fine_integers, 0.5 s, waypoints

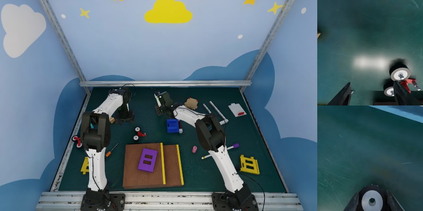R 539 43 45, 63 32 -71, 45 -89 0, 41. L 406 240 62, -3 0 -100, 9 -100 0, 62. Camera -126 36 892, 63 1 -78, 0 -100 -1
53946,4251,4532,-26762,-6376,-11127,4132,40564,24037,6164,-31345,-1397,433,6213

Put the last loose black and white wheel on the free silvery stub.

50774,6366,7984,-26008,-8272,-10583,0,41122,30942,6830,-31153,-4051,165,6222
